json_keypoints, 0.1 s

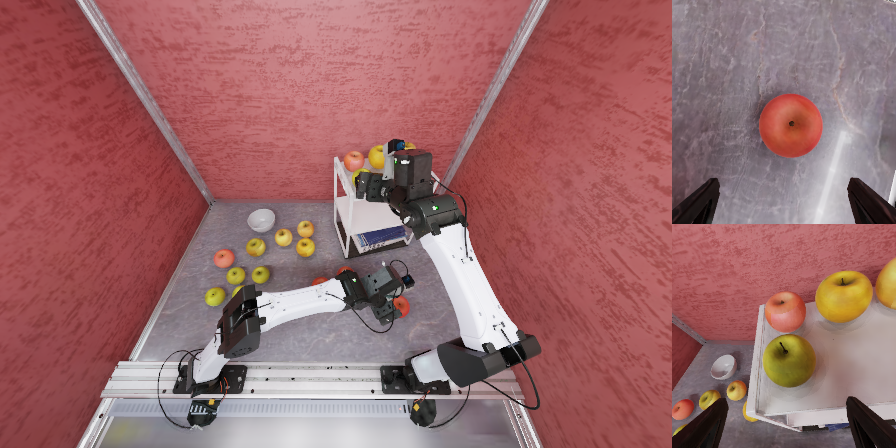R 418 -166 420, 87 28 -41, 20 -95 -23, 90. L 200 -236 110, 19 -55 -81, -94 -35 1, 90. Camera -52 -62 799, 64 -1 -77, 0 -100 1
{"right": {"points": [313.6, -200.1, 468.8, 406.8, -113.9, 432.5, 428.6, -219.0, 406.6]}, "left": {"points": [177.0, -170.6, 207.5, 148.7, -255.3, 110.2, 252.1, -217.0, 109.2]}}

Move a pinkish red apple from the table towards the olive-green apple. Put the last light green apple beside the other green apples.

{"right": {"points": [315.7, -200.2, 465.3, 408.1, -113.8, 427.2, 429.4, -219.1, 400.7]}, "left": {"points": [176.2, -181.7, 188.6, 147.2, -264.6, 89.8, 251.8, -227.5, 90.3]}}
